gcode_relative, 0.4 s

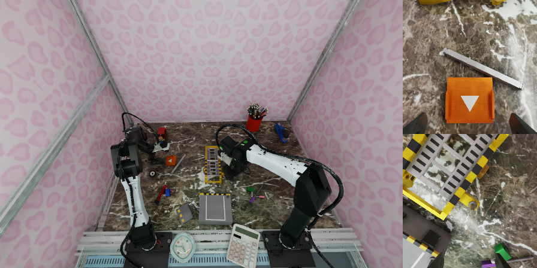R 260 -80 118, 4 8 -100, 57 -82 -5, 55. L 418 280 49, -5 -72 -69, -100 5 2, 87. Camera -122 59 876, 65 1 -76, -1 -100 -2

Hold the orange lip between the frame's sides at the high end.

T1 G91 G1 X-18.7 Y-21.8 Z-5.2 A-0.8 B-2.7 C-16.4 S54.6
T2 G91 G1 X0.1 Y-0.5 Z-0.1 A0.0 B0.0 C0.0 S87.6
